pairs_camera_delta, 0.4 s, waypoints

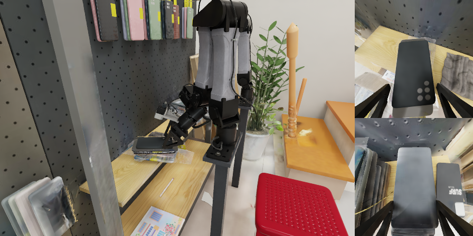R 143 -90 1188, -54 56 63, 55 -33 77, 81. L -44 84 757, -71 65 28, 2 -38 93, 92. Camera 448, -1 -92 -39

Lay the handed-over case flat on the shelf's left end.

R: position x=+5 y=-19 z=-12 grip=-11 | L: position x=+0 y=-34 z=-8 rotation rx=-0.2 ry=+8.0 rz=+3.6 grip=+1
